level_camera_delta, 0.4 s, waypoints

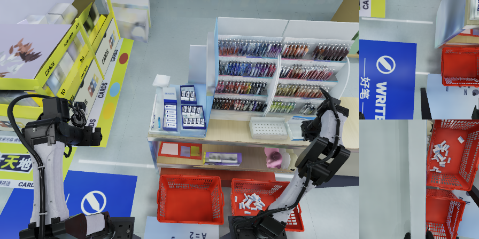R 594 855 474, 10 99 8, 6 8 -100, 11. L -338 658 368, 1 90 44, 100 0 -1, 92. Camera 955, 0 83 56, 100 0 0

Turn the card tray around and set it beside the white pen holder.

R545547518490514487498 L500500500500500500500
